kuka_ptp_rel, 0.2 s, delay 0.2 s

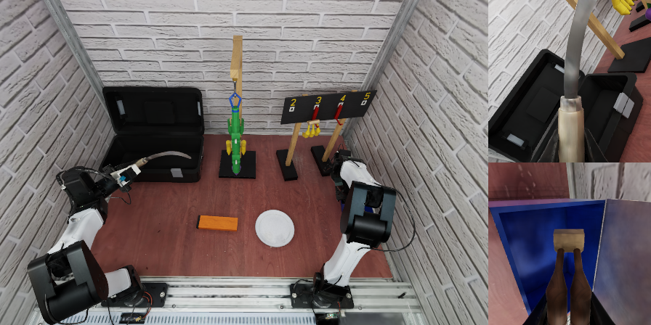R joints -13 105 74 -55 38 -6, 310 -489 96, -11 -61 -79, -12 -78 62, 37. L joints 27 71 37 20 59 60, 360 322 249, 83 -55 -12, -45 -51 -73, 22. Camera -140 -39 904, 62 -1 -79, 0 -100 1

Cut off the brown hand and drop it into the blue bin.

R: PTP_REL {A1 0.11, A2 0.02, A3 -0.02, A4 -0.01, A5 0.12, A6 -0.16}
R: GRIP(47.9)
L: GRIP(0.0)
